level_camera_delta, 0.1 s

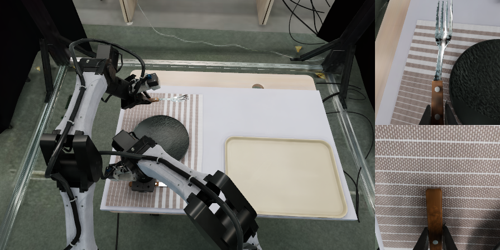R -129 778 213, -14 99 -4, 2 5 100, 15. L -129 683 476, 61 78 18, 14 11 -98, 14. Camera 798, 1 88 48, 100 -1 0

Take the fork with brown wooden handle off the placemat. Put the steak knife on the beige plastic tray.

R500448509505500507494 L511500500501498500493
